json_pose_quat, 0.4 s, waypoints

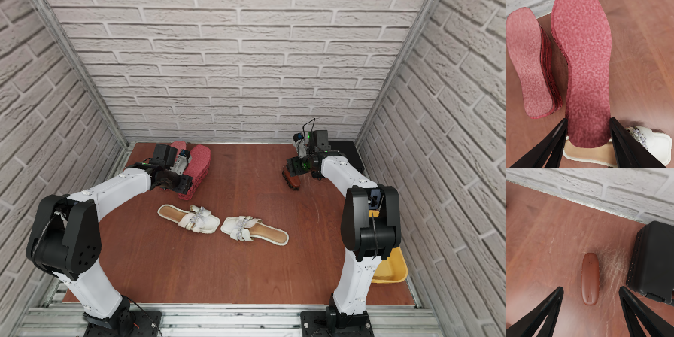R 519 -239 124, 59 22 -78, 36 -93 0, 78. L 443 207 101, 50 -9 -86, -34 -94 -9, 56. Camera -52 -57 802, 63 -1 -78, 0 -100 1
{"right": {"position": [0.519, -0.239, 0.124], "rotation": [0.059, -0.928, -0.171, -0.327], "gripper": 0.078}, "left": {"position": [0.443, 0.207, 0.101], "rotation": [0.000, -0.949, 0.177, -0.262], "gripper": 0.056}}

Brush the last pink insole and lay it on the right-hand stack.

{"right": {"rotation": [0.059, -0.927, -0.171, -0.328], "gripper": 0.079}, "left": {"position": [0.450, 0.207, 0.103], "rotation": [-0.006, -0.948, 0.166, -0.272], "gripper": 0.045}}
